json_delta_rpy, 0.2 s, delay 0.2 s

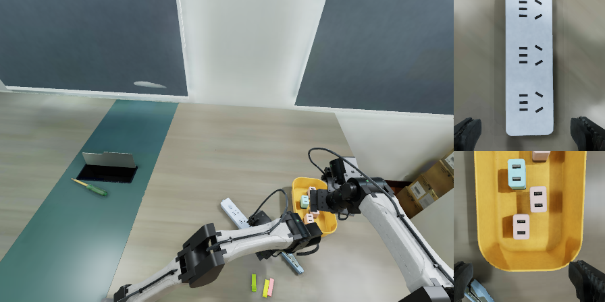R 317 -282 181, 35 -2 -94, -6 -100 0, 69. L 236 -83 66, 38 27 -88, 65 -76 5, 62. Camera -80 39 838, 69 2 -73, 7 -100 3

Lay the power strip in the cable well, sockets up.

{"right": {"grip": 0.86}, "left": {"position": {"x": 0.0, "y": -0.2, "z": -0.2}, "grip": 0.77}}
